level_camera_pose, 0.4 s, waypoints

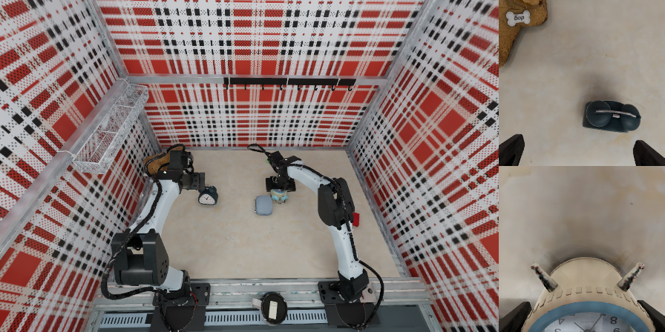R 162 856 564, 0 99 17, 100 0 2, 92. L -234 710 507, -1 82 57, 100 0 2, 91. Camera 888, 1 77 64, 100 -2 0
R540714391500599517600500502092 L442677377499582557600500502091

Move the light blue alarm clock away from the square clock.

R541715390500599517600500500088 L441677377499583556600501501092
